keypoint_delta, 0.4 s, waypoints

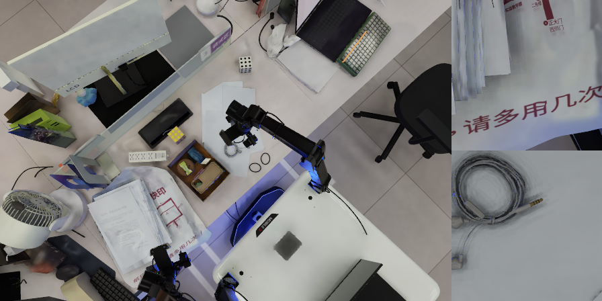R 60 1134 225, -17 98 -10, -57 -1 82, 83. L -215 1102 -281, -12 94 32, 93 0 37, 87. Camera 1279, 0 99 13, 100 0 0

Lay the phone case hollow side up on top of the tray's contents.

R526501532499500503508503498 L500500500504500502496500498
